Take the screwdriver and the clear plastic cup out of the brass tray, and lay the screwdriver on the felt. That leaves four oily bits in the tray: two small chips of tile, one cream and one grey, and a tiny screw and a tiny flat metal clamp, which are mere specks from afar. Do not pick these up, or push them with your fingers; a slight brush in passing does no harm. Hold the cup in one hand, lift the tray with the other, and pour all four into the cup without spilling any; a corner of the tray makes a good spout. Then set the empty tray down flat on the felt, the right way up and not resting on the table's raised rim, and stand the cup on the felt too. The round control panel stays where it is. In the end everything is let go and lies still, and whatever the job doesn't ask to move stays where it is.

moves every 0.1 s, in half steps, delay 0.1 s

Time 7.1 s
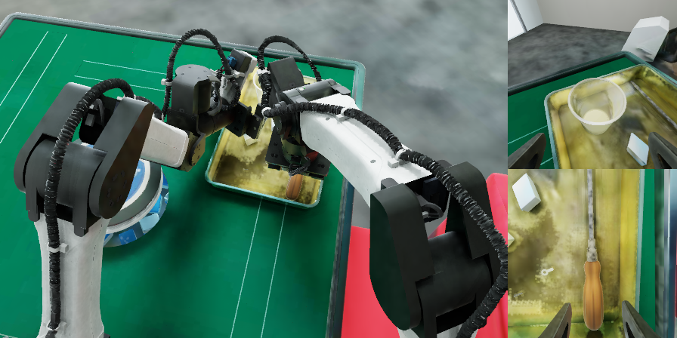C559 R523670355510595529596498473047 L505664395560536571577500436094

R497518490 L504496502
R496518492 L504498502
R494508496 L504498500
R496508500504496502500
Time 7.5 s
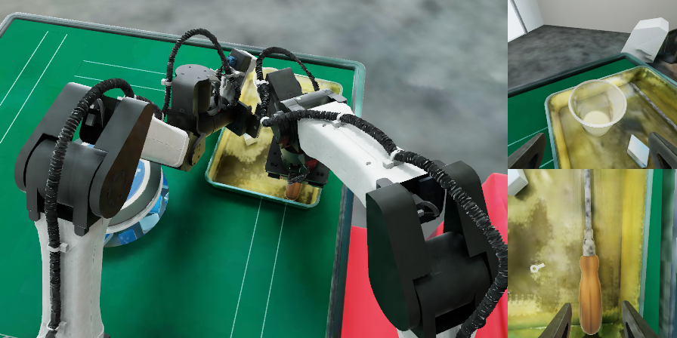C559 R522674353510596527596497474047 L505664395560535572577500436094

R498510500
R500512500
R500518498
R500522500
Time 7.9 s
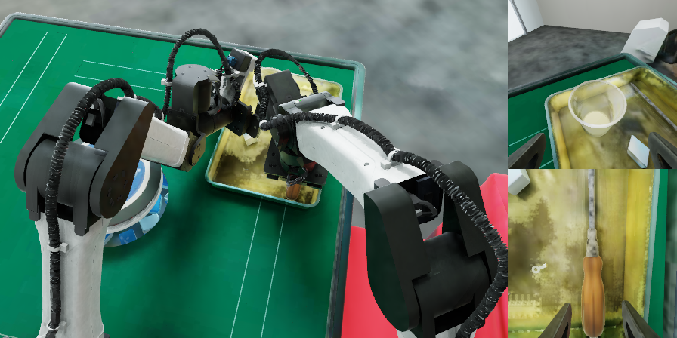C559 R522674354510595528596498474047 L505664395560535572576500436094

R500522500
R500526498
R502530496
R502532496
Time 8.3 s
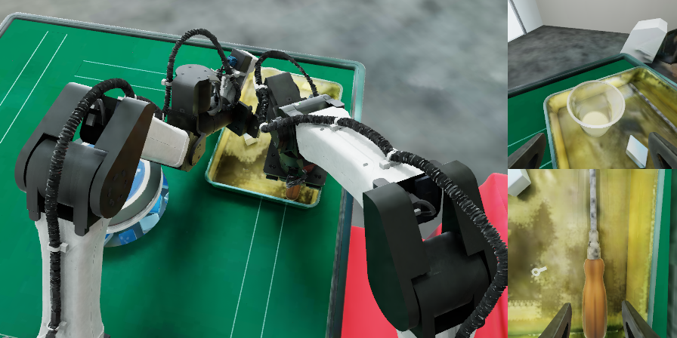C559 R522675354510595529596498474047 L505664395561535571576500435094

R502532496
R500532498
R502530496
R502532496
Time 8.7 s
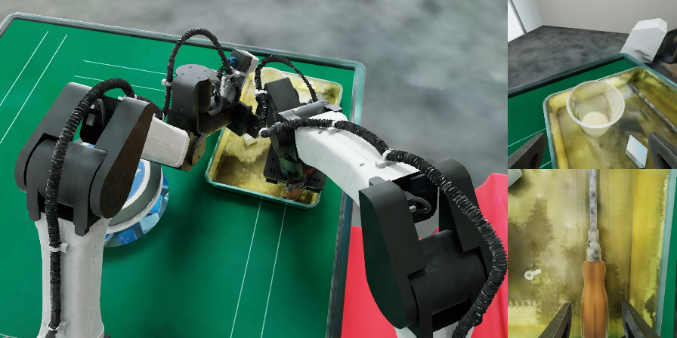C559 R522678354510595529596498474047 L505663395561535571576500435094

R502532496
R502532496
R502532496
R500500500500500500500
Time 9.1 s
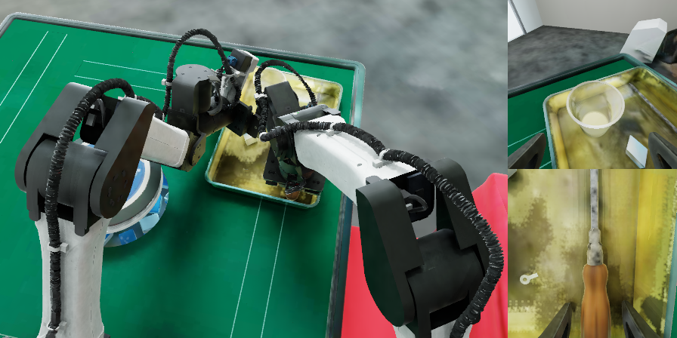C559 R522680354509595530597499474047 L505663395561535571576500435094

R500500500
hold
hold
hold
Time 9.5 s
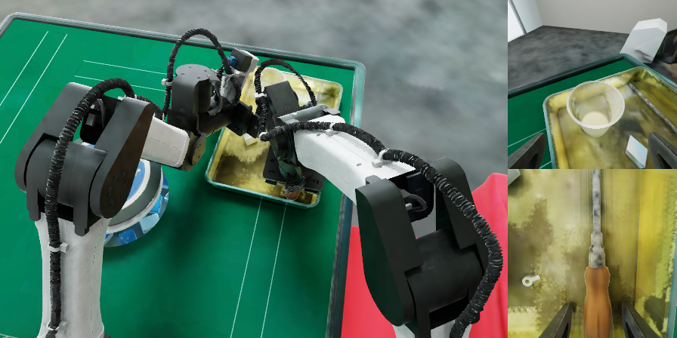C559 R522680355509595530597499474047 L505663395561535571576500435094

hold
R500500498500500500460
R500500498500500500460
R502500498500500500476
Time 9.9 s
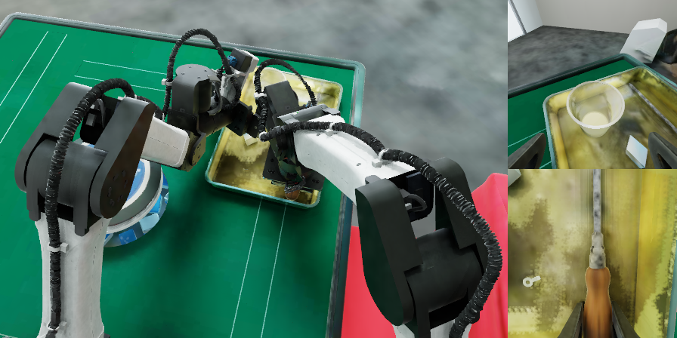C559 R522680355509595530596499474023 L505663395561535571576500435094

R500500498500500500481
R500500498500500500481
R500500498500500500481
R500492498 L502500504
R500484498 L506500508
R500462498 L515502513
R500442500 L519506517
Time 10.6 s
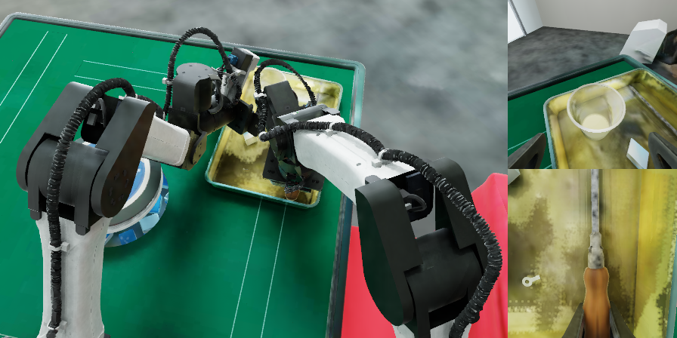C559 R522680355510595530596498474020 L506663396561534571576500435094

R500416500 L523516521
R500396496 L521526525
R502406492 L513528519494496504500
R498406466504496502490 L507530516492496504500
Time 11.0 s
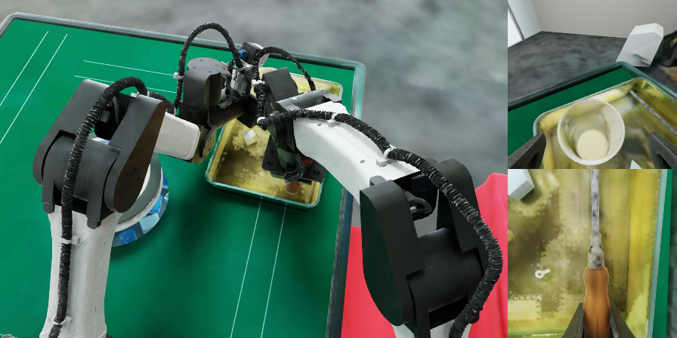C559 R521675355510595528596497474021 L510663399563532571575501433094

R495406442506494504490 L503528514492494504500
R494408430506494504490 L503528516492494504500
R495432414504492502490 L503532512492494504500
R495458408504494502490 L501532510490494505500
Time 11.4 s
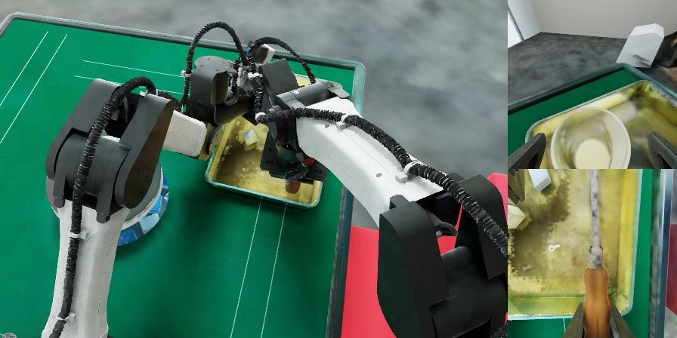C559 R520665350509595529597498476021 L513664402563531571574501433094

R496478400502494502490 L501532510492494506500
R498478434506496502490 L496526508492494506500
R495472444510496505490 L494524506492494504500
R493470442512496505490 L494524504492494504500
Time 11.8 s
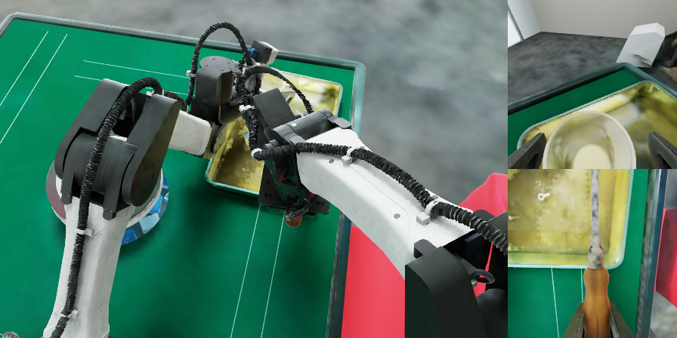C559 R519663333509596525598495481021 L515666404563531571574501433094

R492474422512494505490 L494524504492494504500
R489472449512494505490 L494524502492494506500
R483476453514492507490 L492522500492496504500
R481482449512490507490 L492520500492496504500
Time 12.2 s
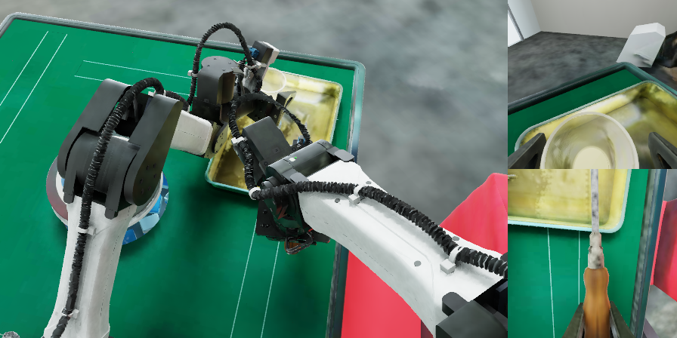C559 R518662322509596525599495486021 L515666404563532571575501433094

R478490425510486505490 L492520500492496504500
R481484447510490507490 L492520500492496504500
R475484453513488509490 L490520501492496504500
R471488452513484509490 L490522501492496504500
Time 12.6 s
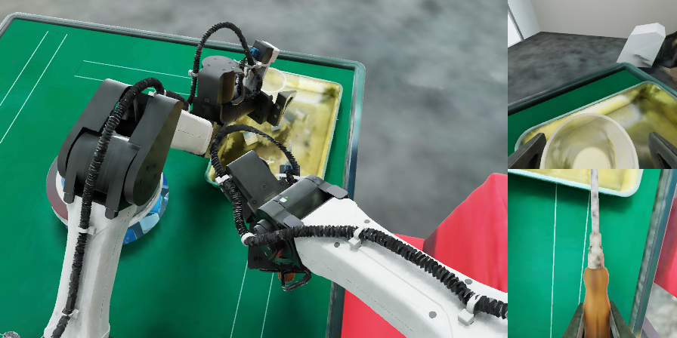C559 R514662311506596526600495494021 L515666404563532571575501433094

R464494434510478507490 L492520500492496504500
R471492452508484508490 L492518500494496504500
R471492456511486509490 L492514500494496504500
R469494450511484509490 L492514500494496504500
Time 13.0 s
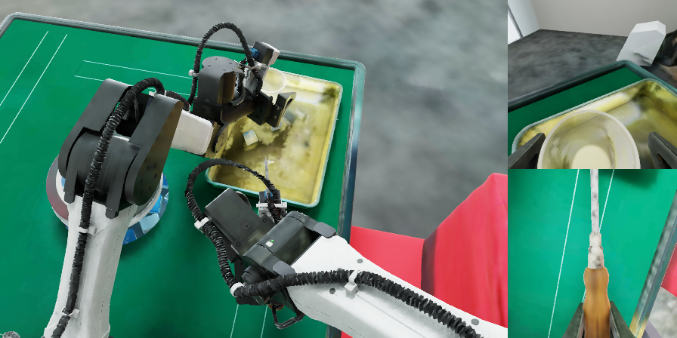C559 R509662301503596527600495505021 L515667404563533571575500433094

R462498432508478508490 L492512500496496504500
R469494452509484510490 L492512500496496504500
R471494456509486510490 L492510500496496504484
R471498452509484510490 L492510500496496504484
